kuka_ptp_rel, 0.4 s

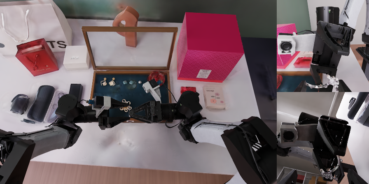R joints 25 101 37 67 -66 76, 277 -11 188, -1 100 3, 28 3 -96, 74. L joints -24 104 40 63 66 5, 291 11 178, 0 -100 -1, -100 0 -7, 46. Camera 24 -13 807, 48 -3 -88, -7 -100 0

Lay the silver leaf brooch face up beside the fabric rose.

R: PTP_REL {A1 0.02, A2 -0.19, A3 -0.19, A4 -0.11, A5 0.21, A6 -0.23}
R: GRIP(74.4)
L: PTP_REL {A1 0.03, A2 -0.12, A3 -0.14, A4 0.02, A5 0.02, A6 0.01}
L: GRIP(39.6)
